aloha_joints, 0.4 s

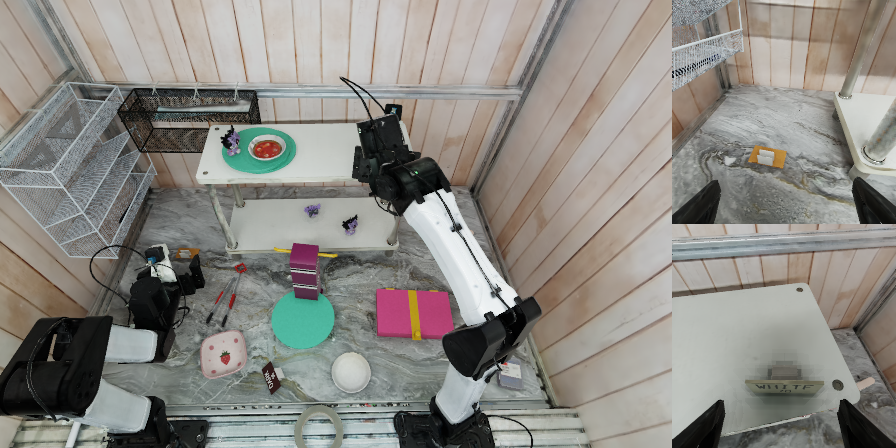R joints 26 100 118 -53 31 19, 452 -182 393, 85 -15 -51, -17 -99 0, 81. L joints 1 88 15 61 -6 -4, 375 327 126, 97 11 -21, 13 -99 5, 93. Camera -118 -57 882, 63 -2 -78, -2 -100 1
[0.022, 1.533, 0.260, 1.066, -0.099, -0.075, 1.00, 0.454, 1.750, 2.063, -0.926, 0.535, 0.339, 0.88]

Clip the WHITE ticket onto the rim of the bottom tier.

[0.022, 1.533, 0.260, 1.066, -0.099, -0.075, 1.00, 0.457, 1.761, 2.078, -0.945, 0.546, 0.337, 0.89]
